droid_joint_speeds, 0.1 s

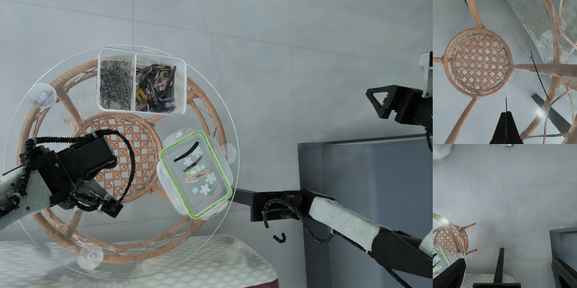R joints -13 77 99 -84 -6 -11, 274 -445 413, 47 0 -88, 0 -100 0, 94. L joints -61 89 39 -30 20 63, 76 143 114, -22 -32 -92, -82 58 -1, 1. Camera 142 202 898, 3 -44 -90, 1 -90 44

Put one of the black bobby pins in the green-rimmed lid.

[0.00, 0.00, 0.00, 0.00, 0.00, 0.00, 0.00, -0.18, -0.29, 0.41, -0.60, -0.13, -0.57, 1.00]
